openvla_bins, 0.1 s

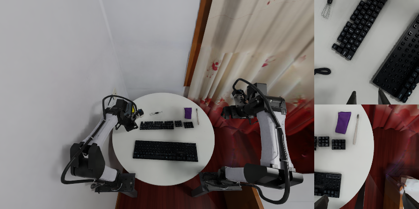R 407 55 686, -1 22 97, 100 -4 2, 92. L -144 142 828, 41 40 82, 53 63 -57, 25. Camera 883, -2 -65 -76

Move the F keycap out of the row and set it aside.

128 128 128 128 128 128 255 132 131 132 127 133 133 59
